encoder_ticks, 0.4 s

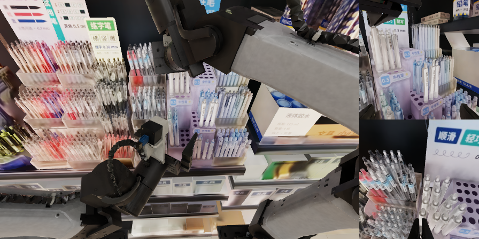R joints 47 82 91 -42 33 18, 338 -1 361, 88 15 -45, 18 -98 2, 5. L joints -73 60 10 65 -40 11, 189 -12 249, 83 -52 20, -53 -85 -2, 93. Camera -84 -1 544, 72 -5 -69, -4 -100 2
2581,2981,3084,1574,2418,2254,5,1223,2728,2160,2785,1598,2168,93

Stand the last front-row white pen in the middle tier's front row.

2587,3000,3282,1415,2433,2256,0,1223,2728,2160,2785,1598,2168,93
